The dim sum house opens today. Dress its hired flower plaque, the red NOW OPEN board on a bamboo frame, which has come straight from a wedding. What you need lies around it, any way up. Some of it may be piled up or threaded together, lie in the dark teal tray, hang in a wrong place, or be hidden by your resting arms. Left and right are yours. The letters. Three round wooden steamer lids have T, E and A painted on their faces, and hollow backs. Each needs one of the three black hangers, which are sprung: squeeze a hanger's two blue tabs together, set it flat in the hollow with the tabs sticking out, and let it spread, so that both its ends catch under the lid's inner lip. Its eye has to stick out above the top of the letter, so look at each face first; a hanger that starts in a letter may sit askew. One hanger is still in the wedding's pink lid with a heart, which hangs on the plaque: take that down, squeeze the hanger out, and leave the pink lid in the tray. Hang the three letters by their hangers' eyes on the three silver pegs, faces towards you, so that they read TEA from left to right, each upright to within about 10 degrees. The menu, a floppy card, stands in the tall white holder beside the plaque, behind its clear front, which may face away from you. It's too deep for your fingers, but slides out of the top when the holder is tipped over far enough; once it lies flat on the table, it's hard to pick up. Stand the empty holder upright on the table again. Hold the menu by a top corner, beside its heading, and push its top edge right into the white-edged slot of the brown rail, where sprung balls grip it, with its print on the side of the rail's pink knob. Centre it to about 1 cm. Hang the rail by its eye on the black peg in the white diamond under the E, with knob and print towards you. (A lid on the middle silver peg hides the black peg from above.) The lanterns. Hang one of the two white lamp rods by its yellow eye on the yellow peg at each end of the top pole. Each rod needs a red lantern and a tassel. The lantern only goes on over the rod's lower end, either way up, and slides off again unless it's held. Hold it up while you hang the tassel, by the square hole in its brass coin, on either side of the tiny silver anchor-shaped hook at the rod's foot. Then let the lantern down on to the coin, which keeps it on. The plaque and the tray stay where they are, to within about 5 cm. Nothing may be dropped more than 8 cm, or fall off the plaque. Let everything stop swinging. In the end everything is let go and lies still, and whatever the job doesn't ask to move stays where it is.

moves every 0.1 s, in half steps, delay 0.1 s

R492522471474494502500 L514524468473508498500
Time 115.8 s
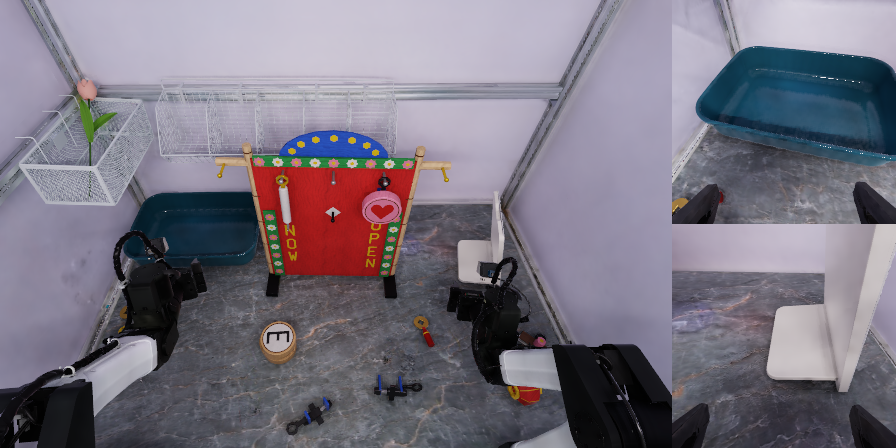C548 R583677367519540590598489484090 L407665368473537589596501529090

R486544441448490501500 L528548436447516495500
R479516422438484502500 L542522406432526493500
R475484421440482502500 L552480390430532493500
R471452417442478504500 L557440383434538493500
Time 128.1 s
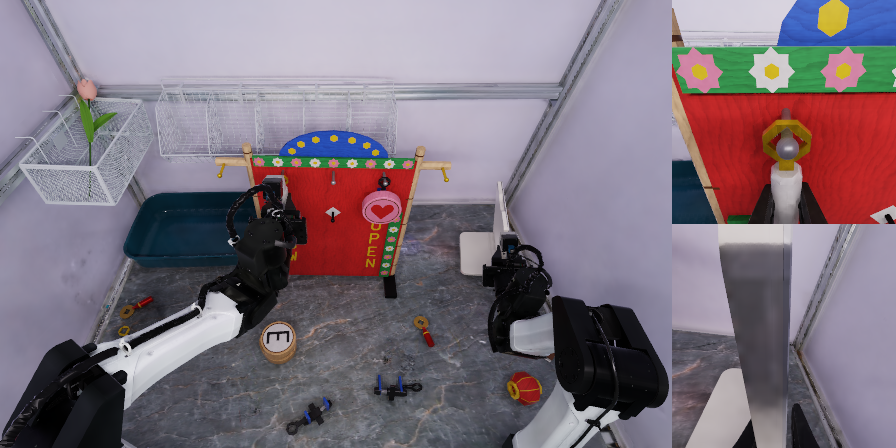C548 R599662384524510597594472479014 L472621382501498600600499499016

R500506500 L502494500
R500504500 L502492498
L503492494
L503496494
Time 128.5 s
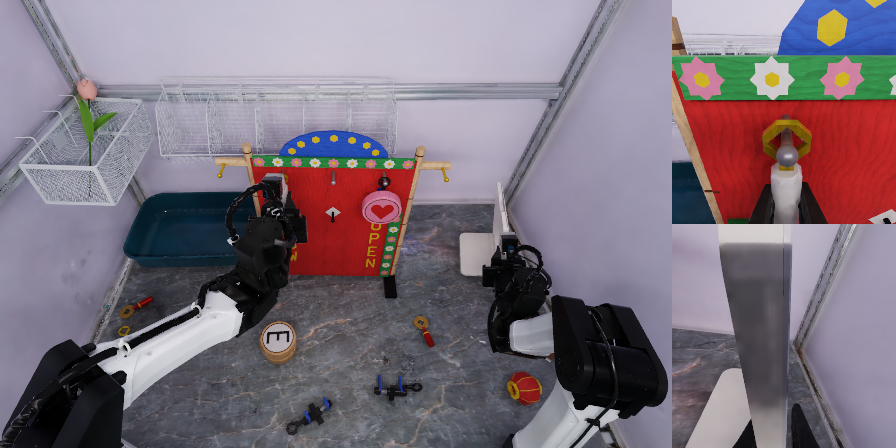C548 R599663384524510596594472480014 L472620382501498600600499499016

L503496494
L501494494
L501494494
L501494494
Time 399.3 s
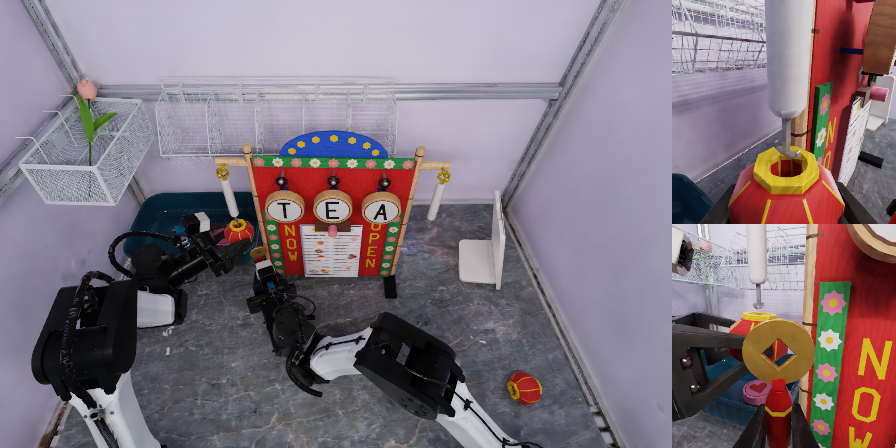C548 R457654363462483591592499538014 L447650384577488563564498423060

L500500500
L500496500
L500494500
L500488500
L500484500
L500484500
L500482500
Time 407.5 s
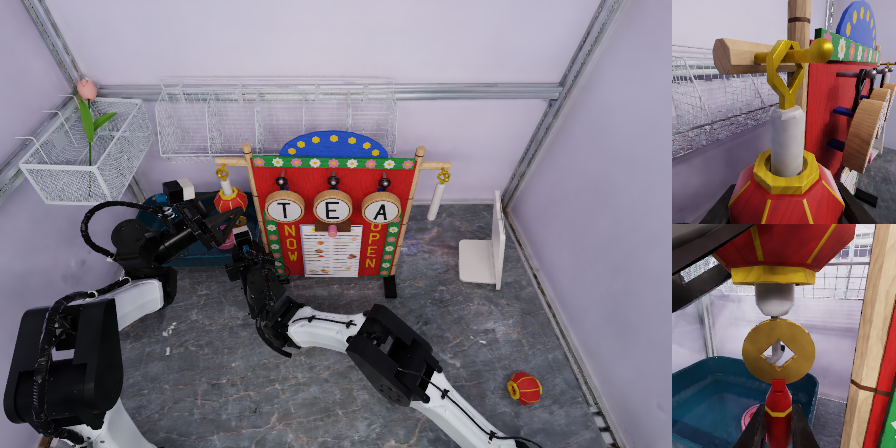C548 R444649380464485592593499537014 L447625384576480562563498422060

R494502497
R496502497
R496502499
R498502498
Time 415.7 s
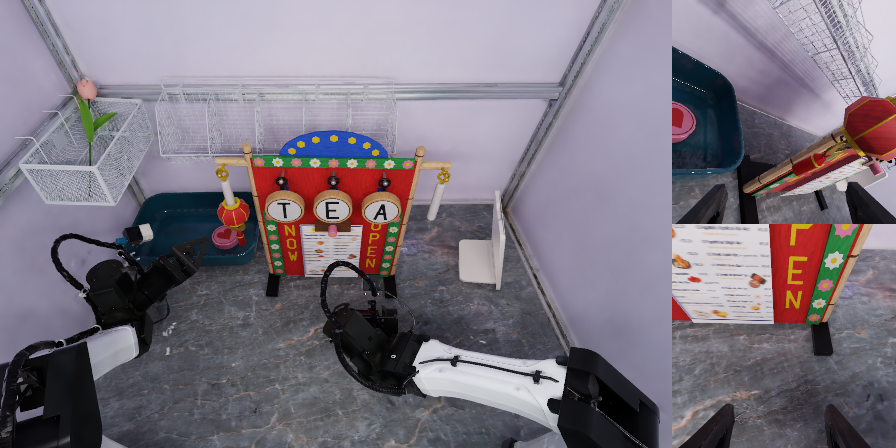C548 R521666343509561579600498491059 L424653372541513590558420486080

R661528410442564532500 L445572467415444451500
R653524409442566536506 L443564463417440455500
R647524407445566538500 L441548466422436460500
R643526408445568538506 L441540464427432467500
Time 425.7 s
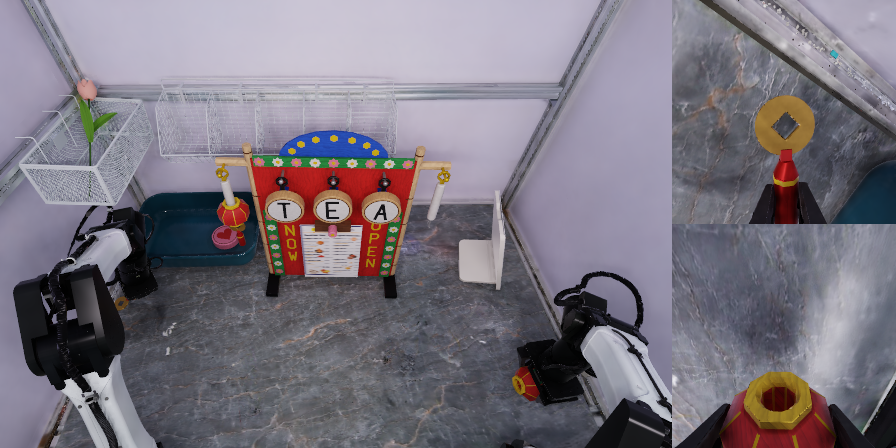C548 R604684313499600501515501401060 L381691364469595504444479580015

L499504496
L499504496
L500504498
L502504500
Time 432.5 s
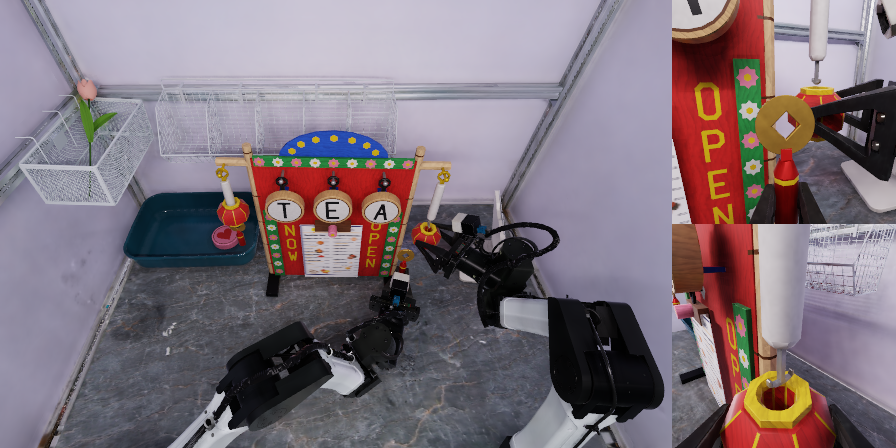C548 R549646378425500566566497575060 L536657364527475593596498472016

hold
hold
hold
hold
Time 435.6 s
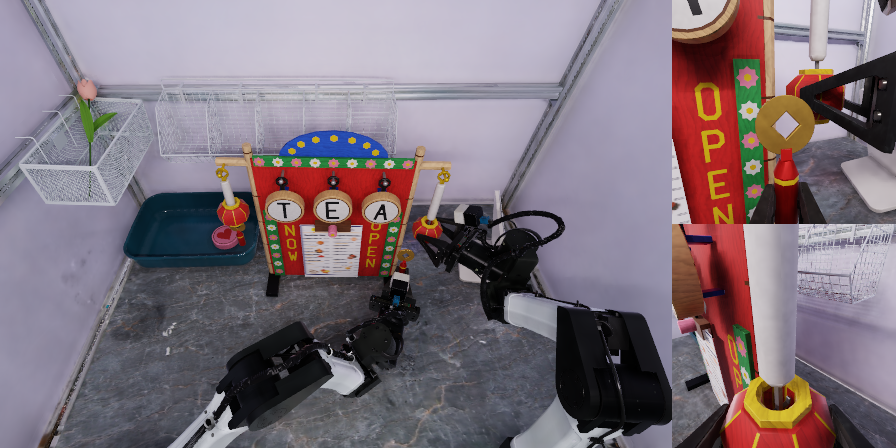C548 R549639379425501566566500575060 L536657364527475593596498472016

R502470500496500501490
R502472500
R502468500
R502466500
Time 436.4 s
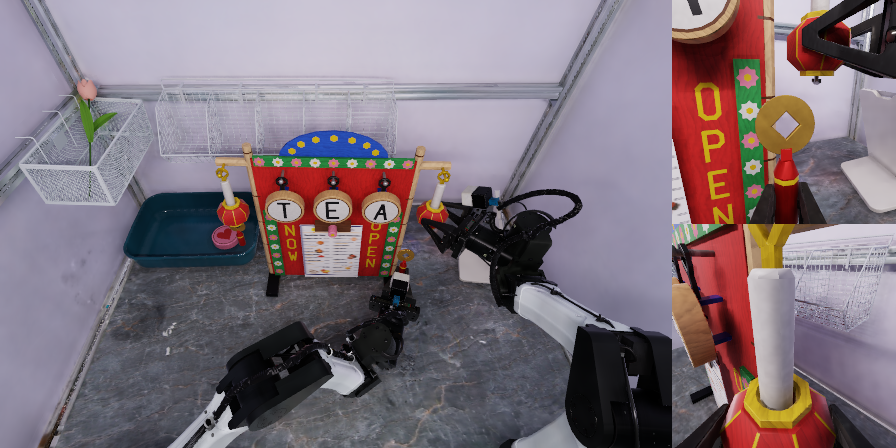C548 R549626379425501566566500575060 L536657364527475593596498472016

R502466500502500500490 L545492522504498501490
R502484500 L556508527503496506490
L547548520498498514490
L547576520495498521490
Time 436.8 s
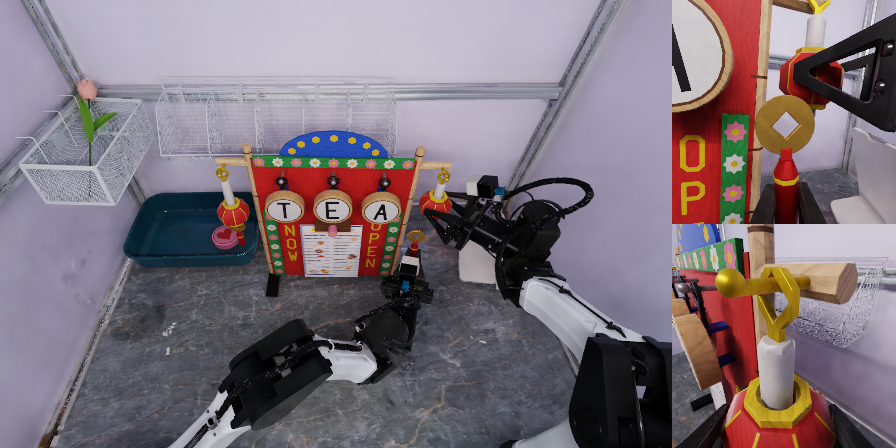C548 R549621379425501566566500575060 L542643368523465591595489472016

L547584520493498523490
L549570520495498521490
L539562521496498519490
L529562520494500519490
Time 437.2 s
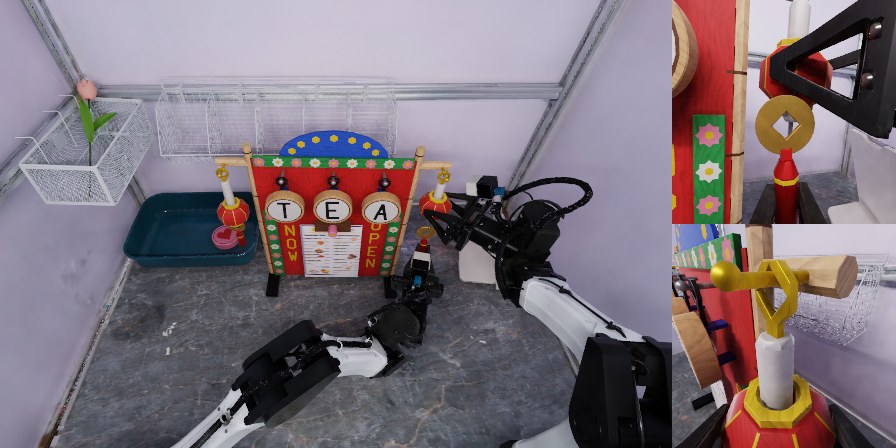C548 R549621379425501566566500575060 L547644371522465591596491473016

L525564521494500519490
L521562519496500519490
L517562520496500517490
L513562518496502515490
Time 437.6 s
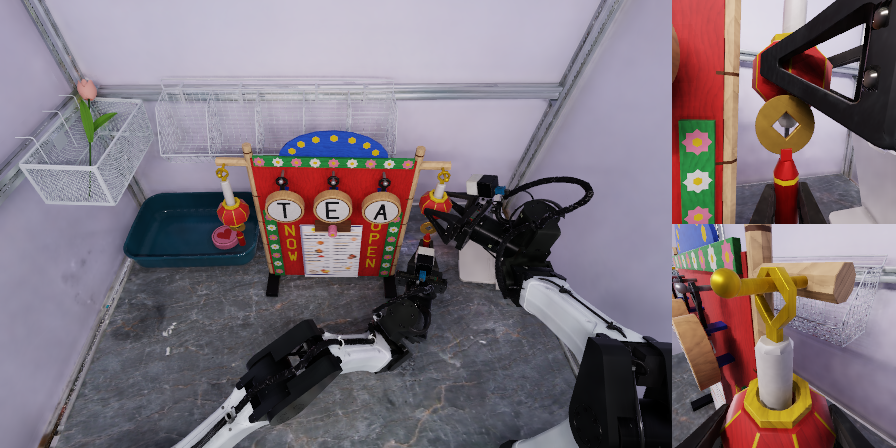C548 R549621379425501566566500575060 L548644373521465591596491474016

L513562520496502515490
L513562518496502515490
L514564514496502513490
L512564513496502515490
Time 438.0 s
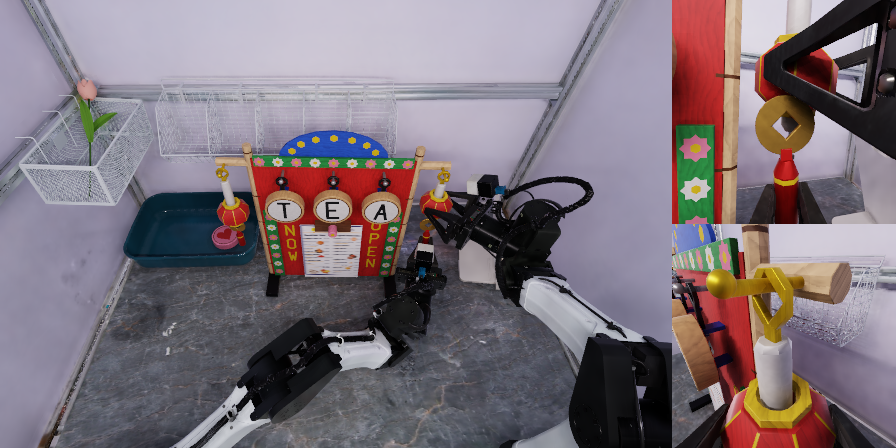C548 R550621379426501567567500574060 L548644375521464591596491474016

L512564511496502515490
L512564511494502515490
L512564511494502515490
R497500496 L512564511494502515490
L511560509496500513490
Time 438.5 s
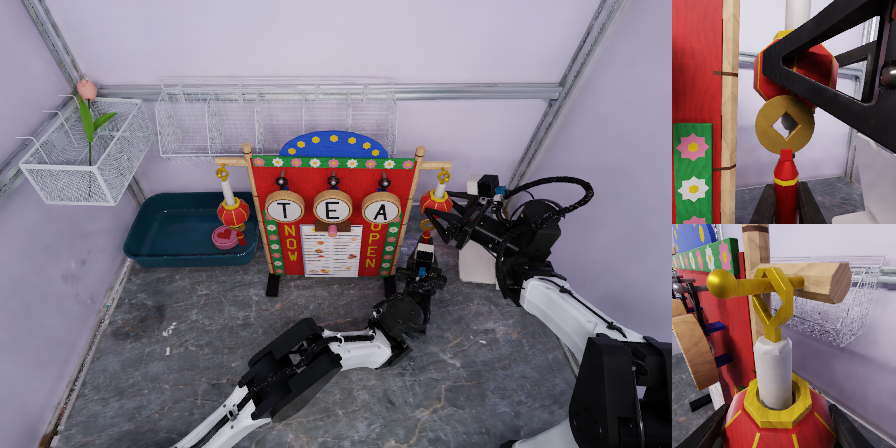C548 R549621379425501566566500575060 L548646376522465591596493474016

L510544503495500511490
L508520497
L503496494
L501486494
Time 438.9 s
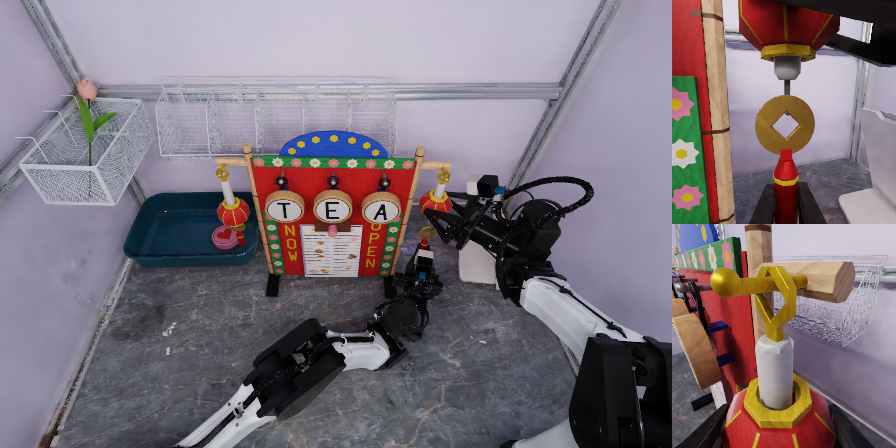C548 R549621379425501566566500575060 L549653377524469592597497474016

L499486494
L499486496
L497486496
L498488498
L496488499
L496488499
L496488499
L496488499
L496490501
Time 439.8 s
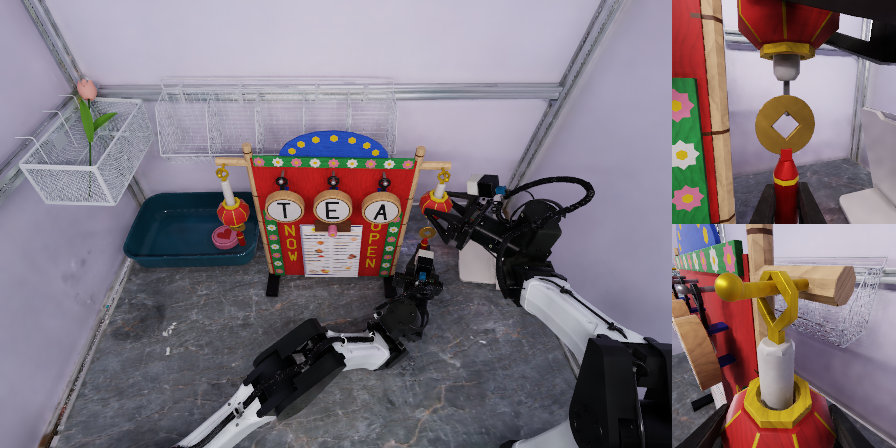C548 R549621379425501566566500575060 L549653377524469592597498474016

L498490500
L498492500
L498492498
L502494502
L506496503
L509496507
L511496509
L511502507
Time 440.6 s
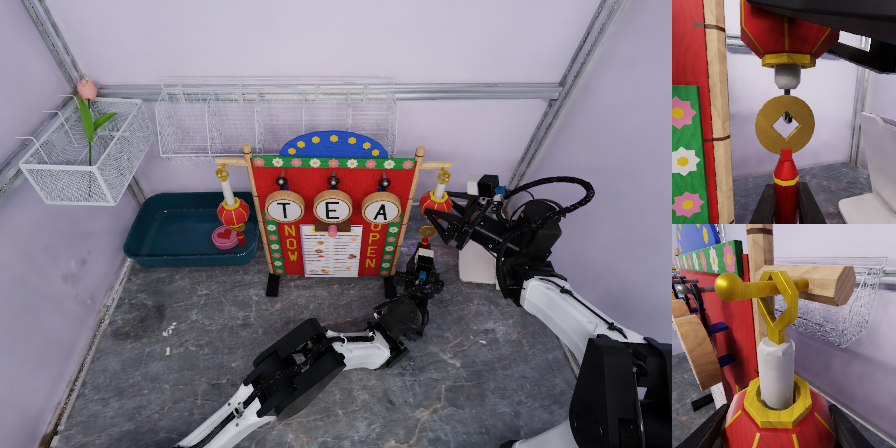C548 R549621379425501566566500575060 L549650377523467591596495474015

L509514505
L509524505497498506490
L509526505497498506490
L509524505497498506490
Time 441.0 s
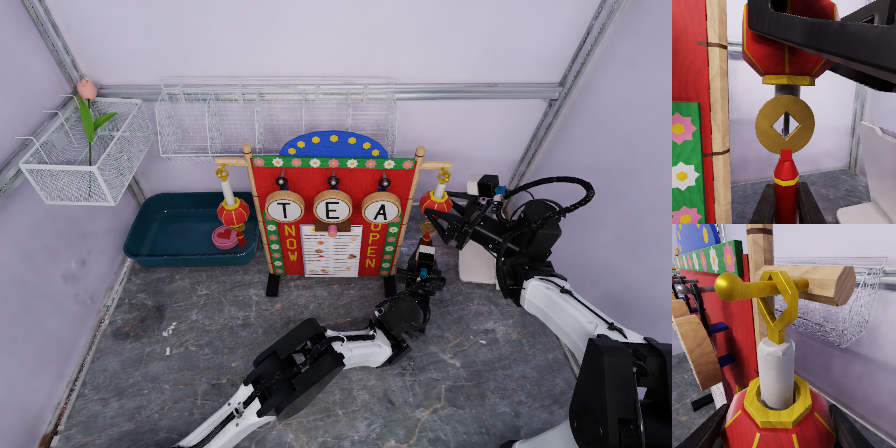C548 R549621379425501566566500575060 L549649377522466591597495474016

L509526505497498506490
L509530505497500506490
L508530503497500506490
L508534503497500506490
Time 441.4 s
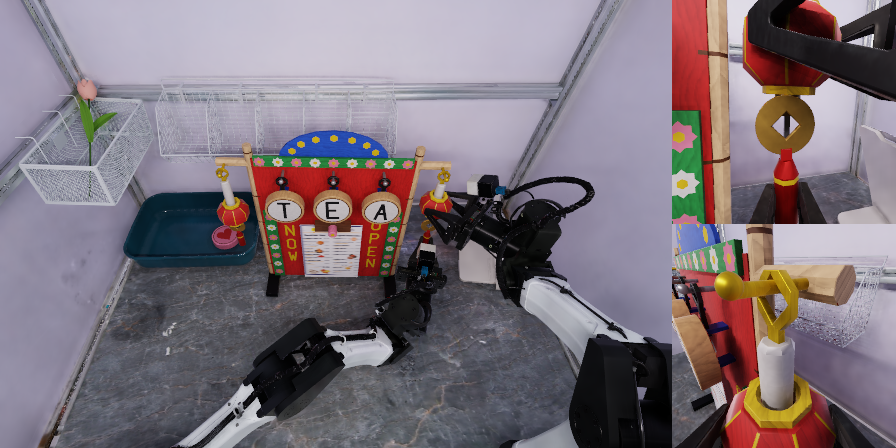C548 R549621379425501566566500575060 L549647378522466591597495475015

L506534503497500504490
L506530501
L502520500
hold
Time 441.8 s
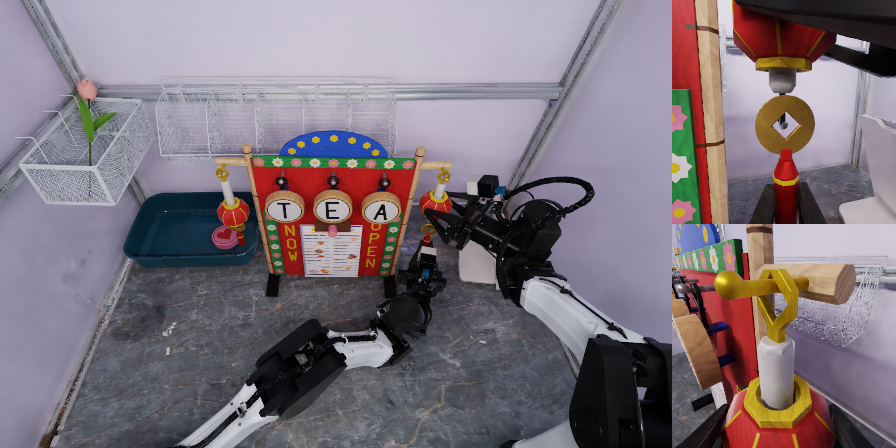C548 R549621379425501566566500575060 L550652378523468592597497475015

L500494498
L500494498
L498494498
L498494498
L498494498
L498494500
L498494500
L498494500
L498494500
L499494504500498500490
L499494508
L500494514
L502496518
L503500520
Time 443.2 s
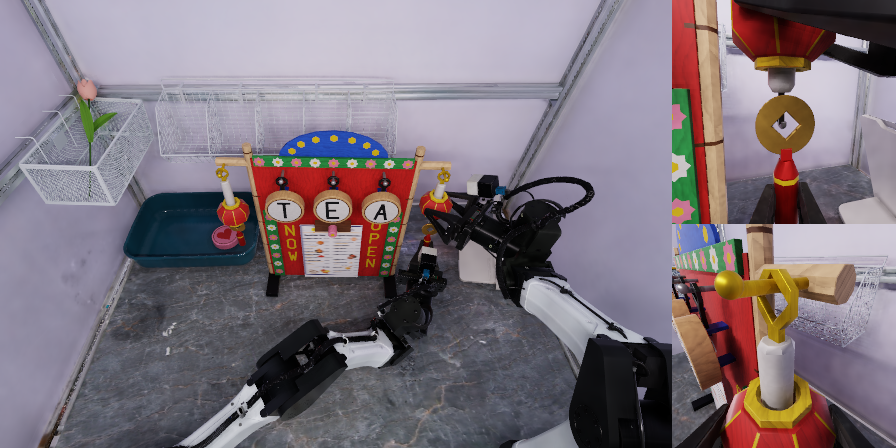C548 R549621379425501566566500575060 L551650378522466592597496475015

L502510518
L502520518497500506490
L500524516497500506490
L500522516497500506490
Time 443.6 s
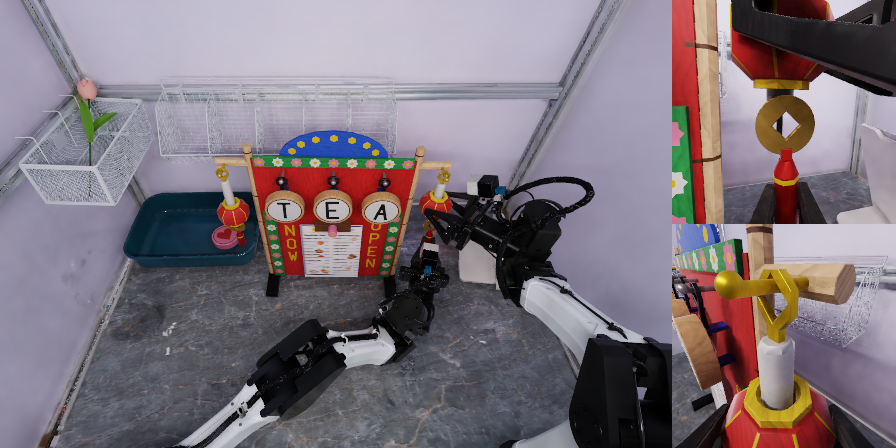C548 R549621379425501566566500575060 L551648379521466591597495475015

L500522514497500506490
L502522514499500506490
L502522514
L502520512
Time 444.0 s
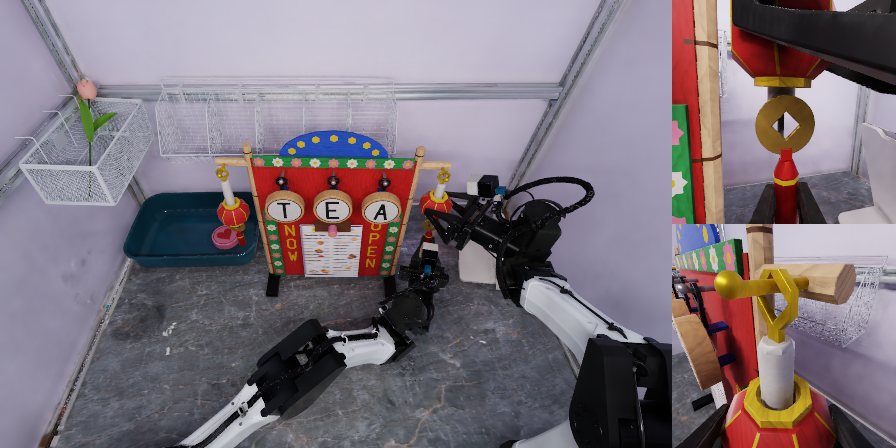C548 R549621379425501567567500575060 L551649379521466592597495476015

L501514508
L499506506
hold
L503496496
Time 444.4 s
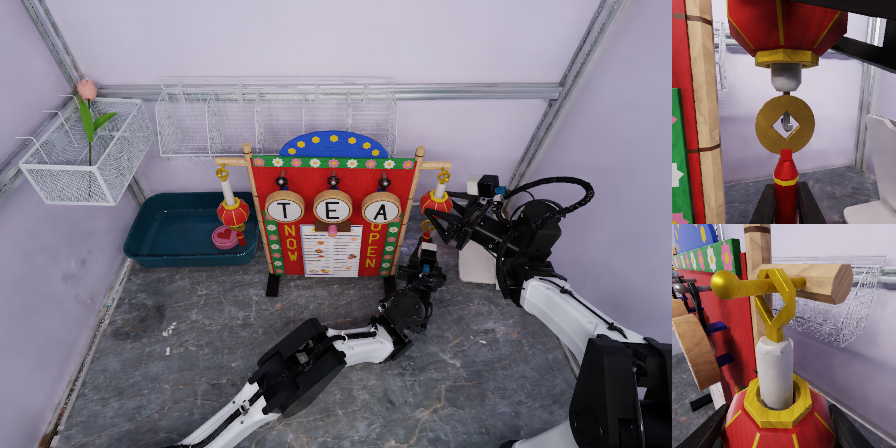C548 R550621379426501567567500574060 L551652381522467592597497476015

L503496496
L503496496
L503496496
L501496496
L501498496
hold
L500500500
hold
L498506500
L500510500
L500514500
L502516500
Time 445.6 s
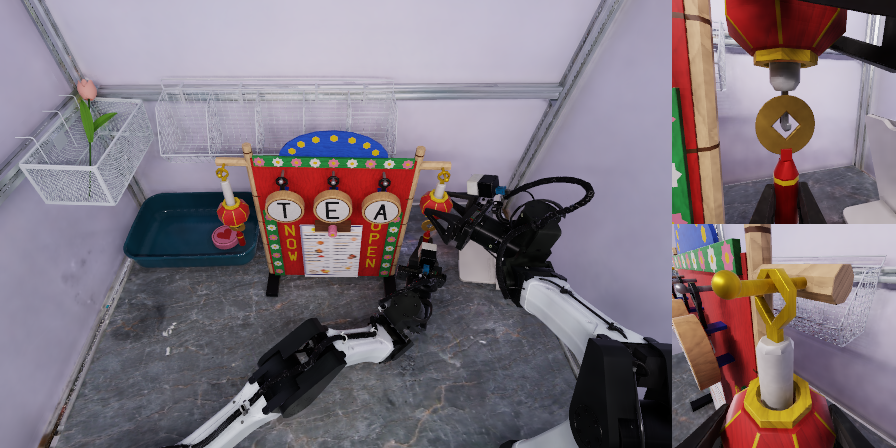C548 R550621379426501567567500574060 L551652381522467592597497476015

L500512500
L500506500
hold
hold
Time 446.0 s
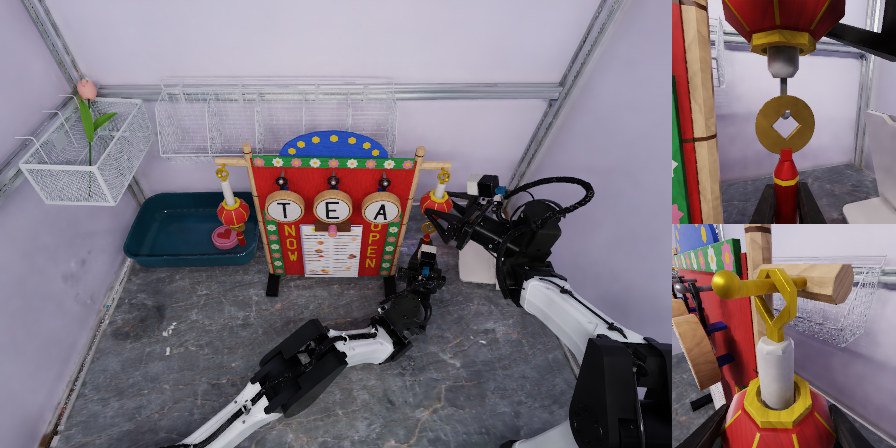C548 R550621379425501567567500575060 L551654381522467592597497475015

hold
L498502500500500498521
L498502500500500498521
L498502500500500498517
hold
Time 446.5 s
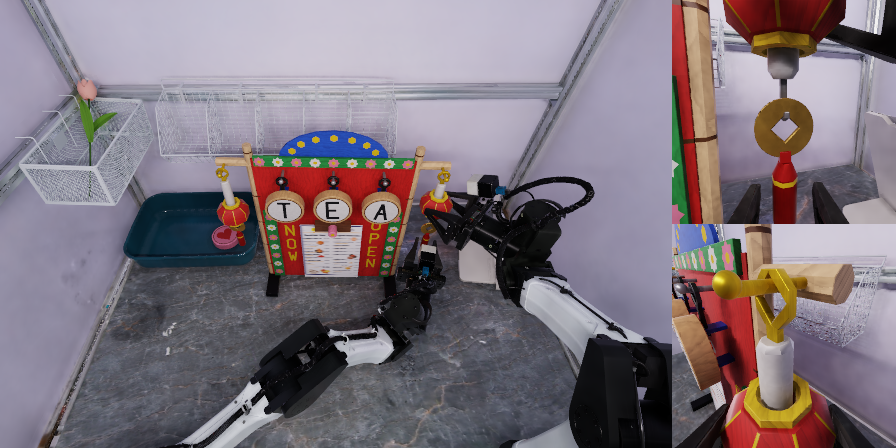C548 R550621379425501567567500575060 L551653381522467592597497475036

hold
L500504500
L481500482501498496500
L465494466505498489500
L451506450503498492500
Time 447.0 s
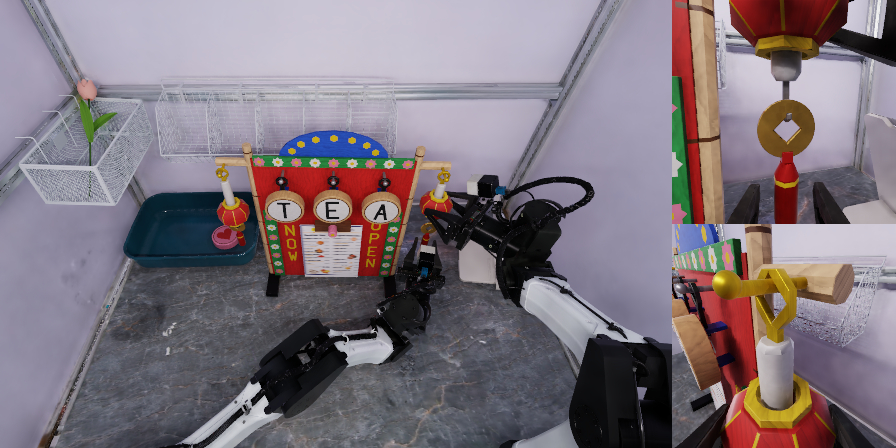C548 R550621379425501567567500575060 L549656380522466592597497475036

L446488443503496492500
L457452449506498487500
L466426458508498485500
L471428466507498489500
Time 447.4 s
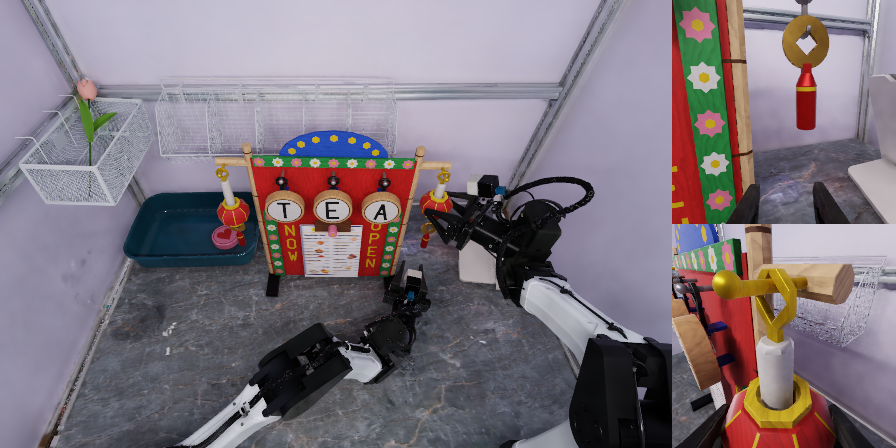C548 R550621379425501567567500575060 L544665373523469592597499475036

R500504502504500499490 L477442479505498493500
R500508502 L486454488504498497500
R500516502 L491456493
R500520502 L491458493
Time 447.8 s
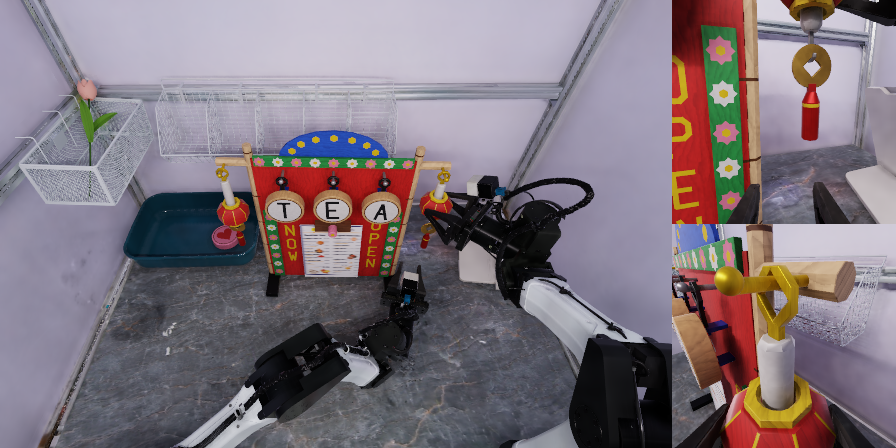C548 R549622378425500567567499575060 L542663371523469592597498475036

R501524504 L493458493
R501526506 L493456493
R501526506 L493454493
R501528508 L493456495
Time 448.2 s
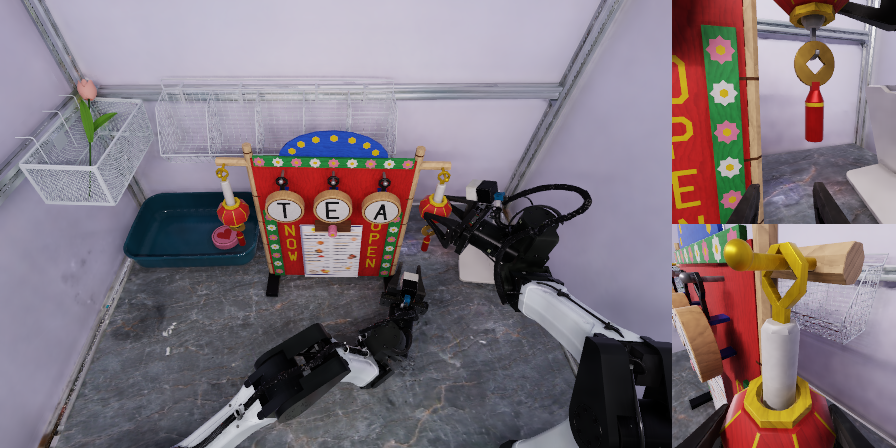C548 R549623378425500567567498575060 L542663371523469592597499475036

R501528508 L496464497
R501528508498500500490 L498484498
R501524508 L498504500
R501518506 L500514500
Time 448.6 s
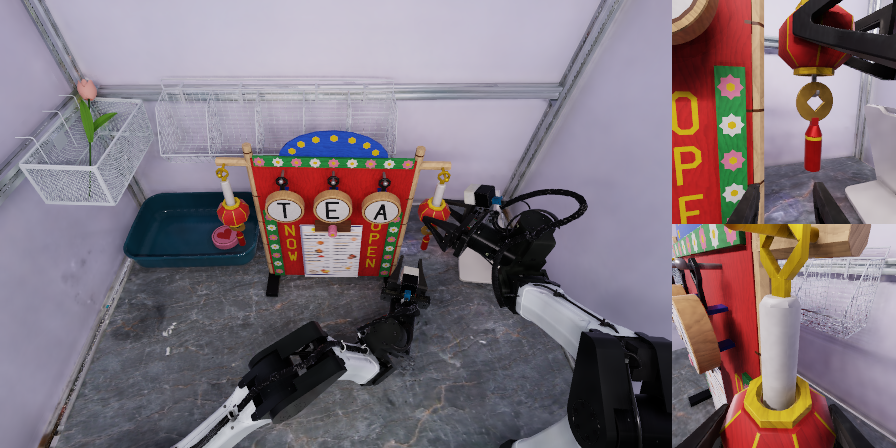C548 R549626378425500567567499575060 L541656370522466592597496476036

R501514506 L502514500
R501514506 L502510502
R501512506 L502508502
R501512506 L502508502
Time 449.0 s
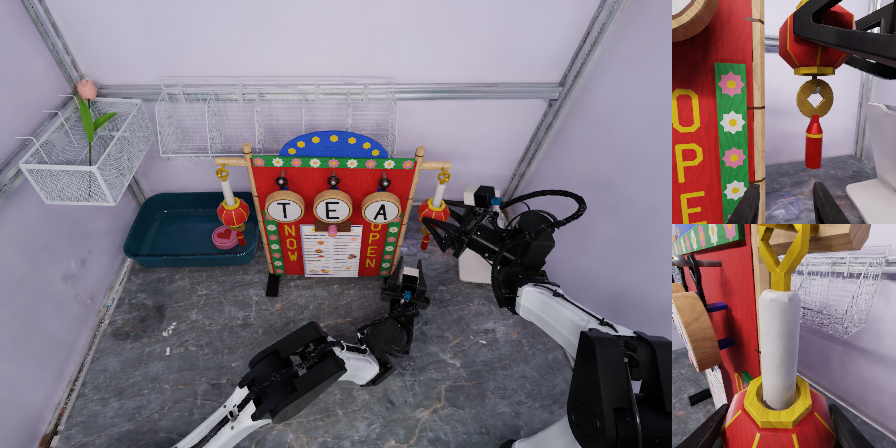C548 R549626378425500567567499575060 L541657370522466592597497476036

R501512506 L502508502
R501508504 L502508502
R500504502 L502508502
L502508502
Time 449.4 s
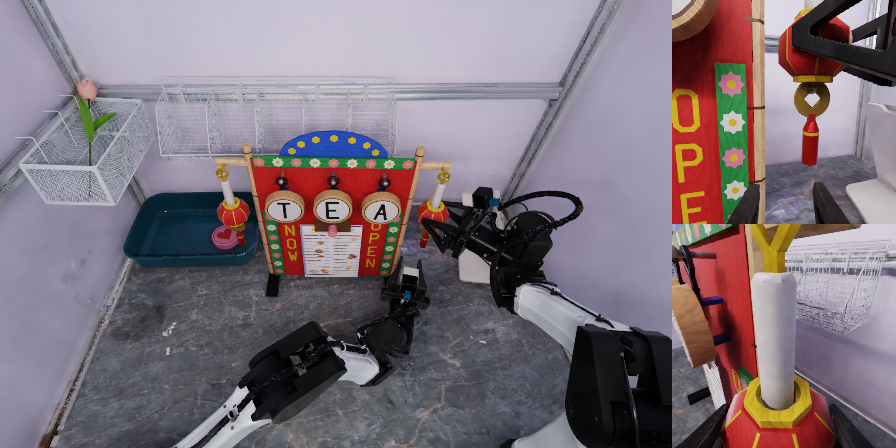C548 R549628379425500567567499575060 L541657370522466592597497476036

L502508502
L500508502
L502506500
L502506500
L500506500
L500506500
L500506500
L500506500
L500504500
L500504500
L500504500
L500504500
L500504500
R500500500500500500520 L483494490
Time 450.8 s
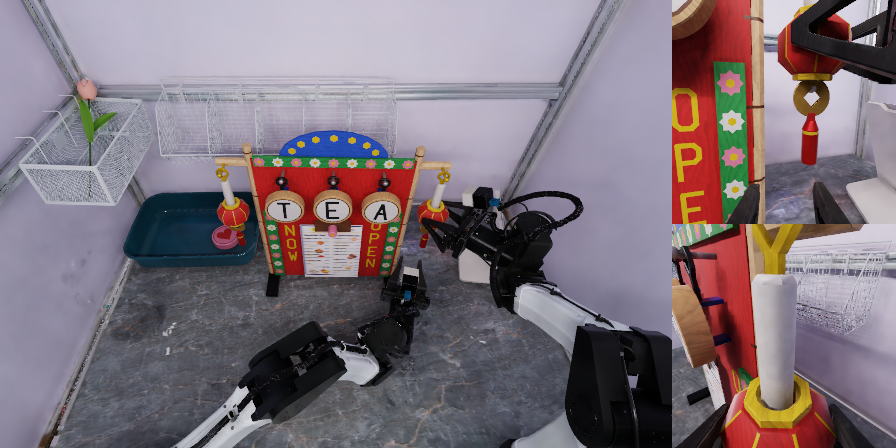C548 R549628379425500567567499575060 L541657370522467592597497476036

R500500500500500500520 L463484479500502498500
R514502482500498500516 L428472461498504502500
R527504464498494500500 L402432449500506500500
R551510441492504501500 L383386441501508494507
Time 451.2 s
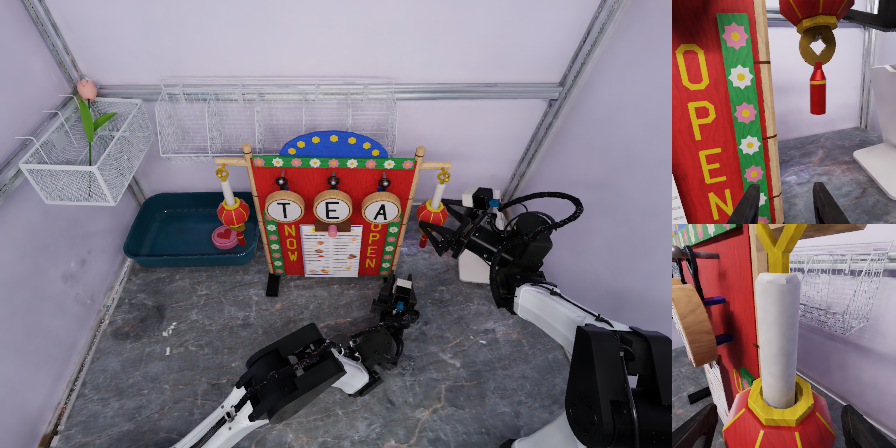C548 R550630377424501566566500576079 L533668365527478594596509475036

R570502424490516503500 L381366439504508487507
R549502397482534502494 L375386442501508490506
R525512384474548503494 L375416444494506497500
R505528374469556498491 L377444444486506504500
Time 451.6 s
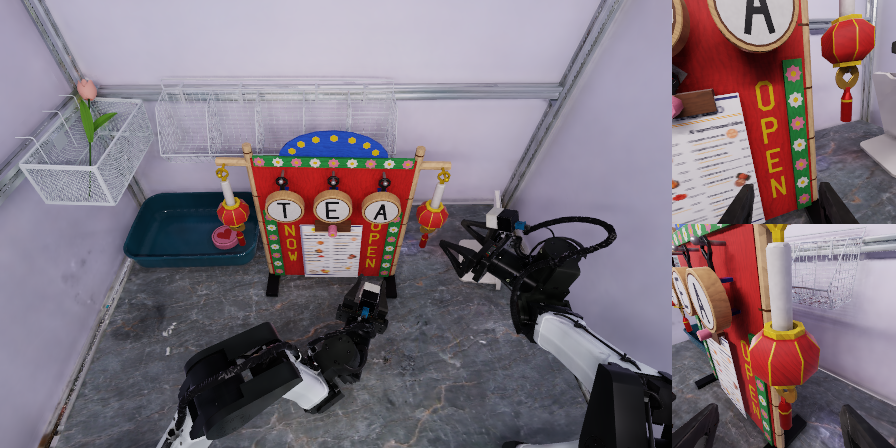C548 R559631362434505575575505566074 L513655354530482594595510471045

R503542376465560493495 L381456443483508506500
R512542383468564486493 L381466443479508509506
R523544384471566482495 L381478441473508512506
R523532398481558480494 L385488439472506514505
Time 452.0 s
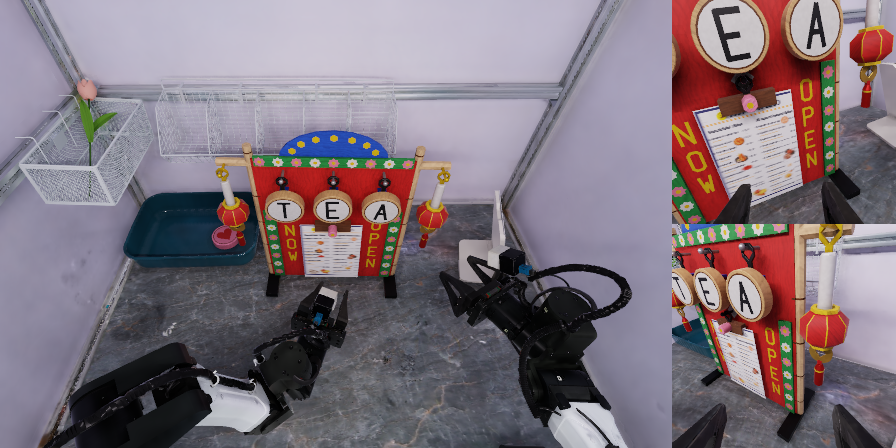C548 R553627339452509587588505548065 L493648345533492594594512468050

R523524414487550482500 L389500438468506514500
R516516439492536487500 L393514440466508515500
R508502453497524490500 L393526438462508517500
R510486472501514496500 L398526435461510513505
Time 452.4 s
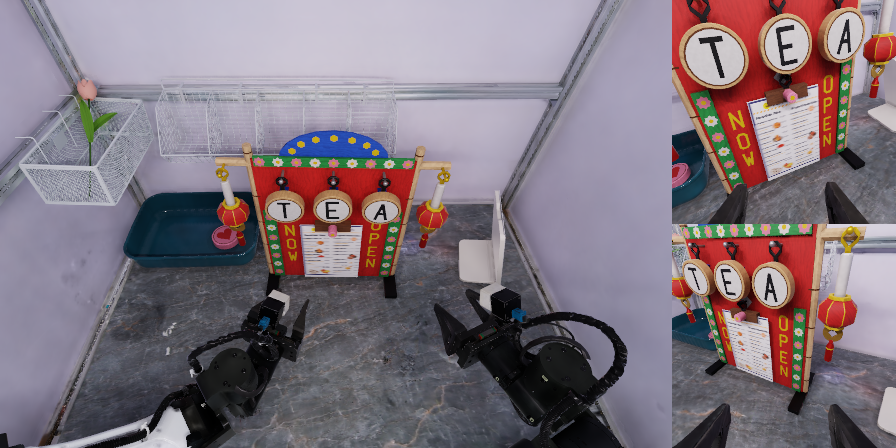C548 R547628325459512590591500541062 L475640335535501594593510465052

R510476485504506501500 L402524431461510509505
R517472494507508505500 L409508438468510502505
R515470494507506505500 L416482443475508495500
R513470494507506505500 L432458457488504487500
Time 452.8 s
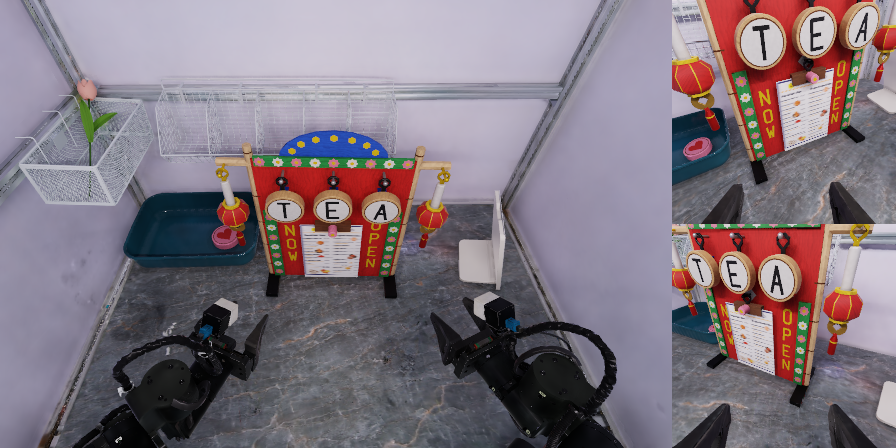C548 R546629324460513591591499541062 L457637327536510593593506464059

R514472496507506505500 L447452469496500486500
R514472496505504505500 L471464480500500488500
R511472494505504505500 L482468488507498489500
R509474495505502505500 L492470489509500491500
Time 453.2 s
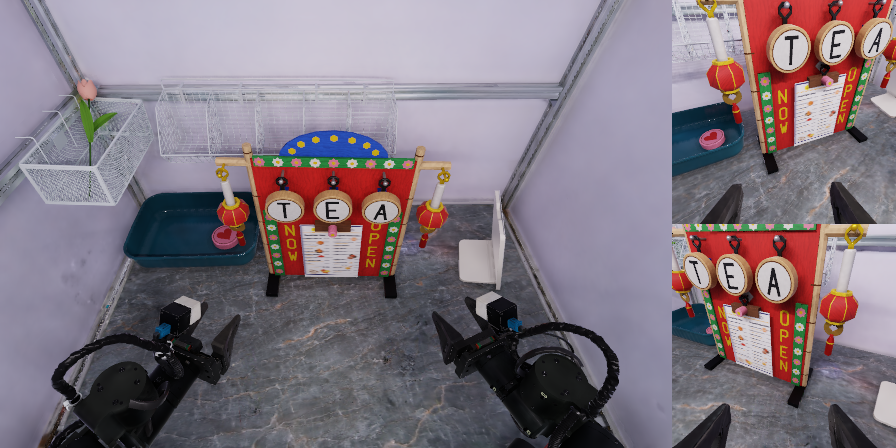C548 R547628323460512591592499540062 L451633324534512593594501465059

R506484497 L493468491511498490500
R504496499 L493468491509498491500
L491468491509498491500
L491468491509498491500
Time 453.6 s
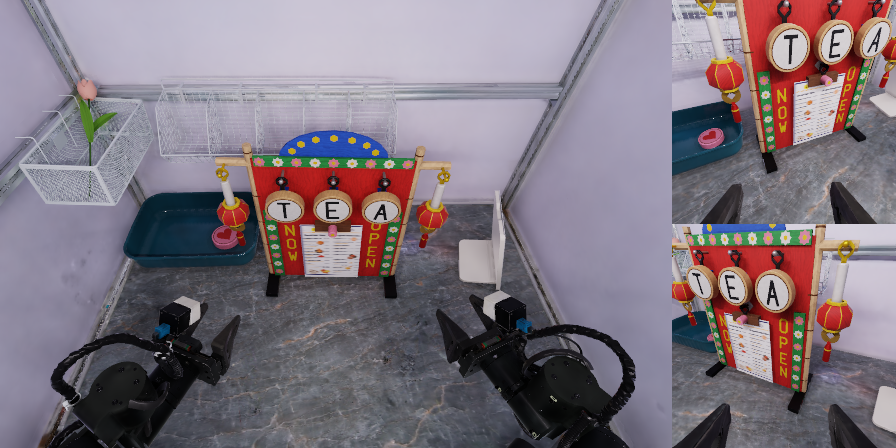C548 R548625323461510591592500540062 L451633324534512593594501465059

L491468491511498492500
L493470493509498493500
L494478497507498495500
L496486499
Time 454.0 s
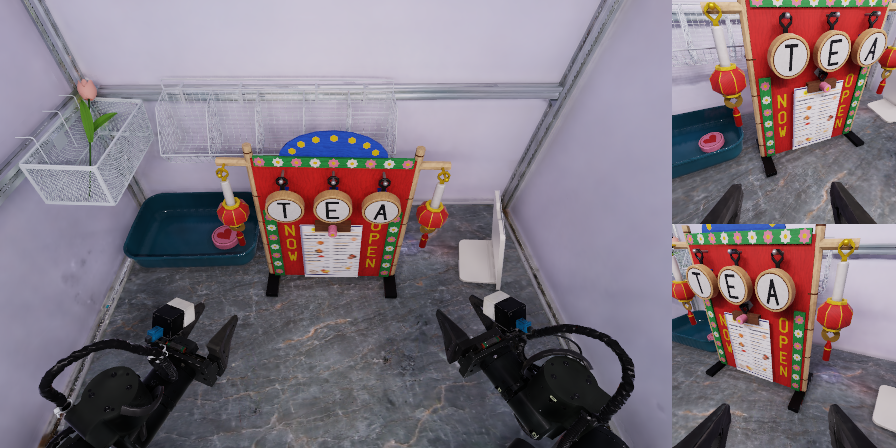C548 R548625323461510591592500540062 L450630323535508593594499465059

L498492500
L500494500
L500496502
hold
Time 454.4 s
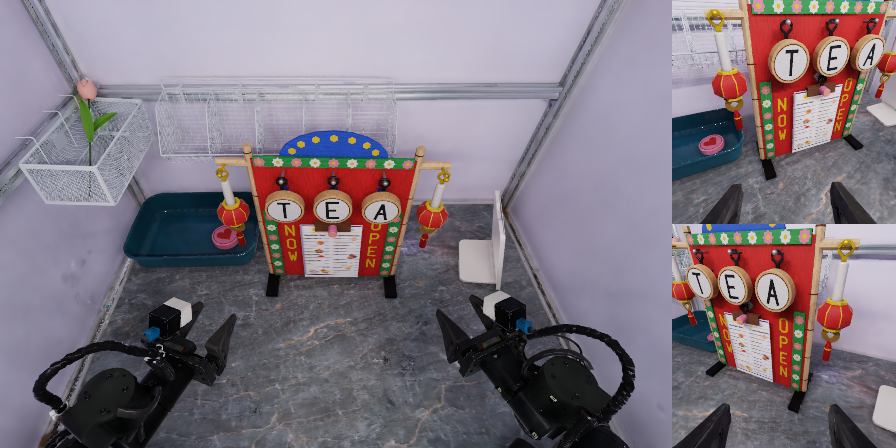C548 R548625323461510591592500540062 L450629323535507594594499465059

hold
hold
hold
hold
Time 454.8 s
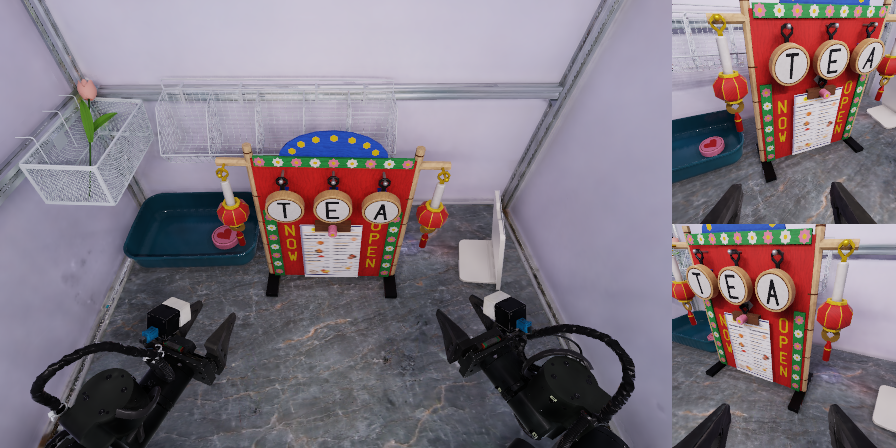C548 R548625323461510591592500540062 L450629323534506594594499466059

hold
hold
hold
hold
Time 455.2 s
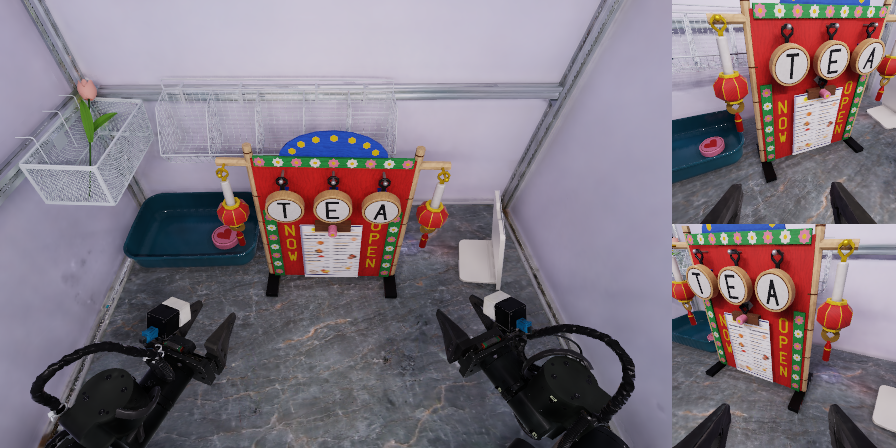C548 R548625323461510591592500540062 L450629323534506594594499466059

hold
hold
hold
hold
